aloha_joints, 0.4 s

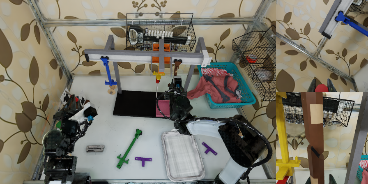R joints 35 100 48 61 41 -10, 442 -127 264, 99 -10 12, -10 -99 5, 21. L joints 1 24 30 6 1 60, 258 302 380, 98 -1 21, 18 -49 -85, 14. Camera -115 49 881, 62 2 -78, 0 -100 -2
[0.015, 0.426, 0.527, 0.097, 0.010, 1.048, 0.15, 0.620, 1.745, 0.836, 1.072, 0.714, -0.173, 0.22]

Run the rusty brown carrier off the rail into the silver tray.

[0.015, 0.426, 0.527, 0.097, 0.010, 1.048, 0.00, 0.515, 1.596, 0.686, 1.089, 0.594, -0.124, 0.21]
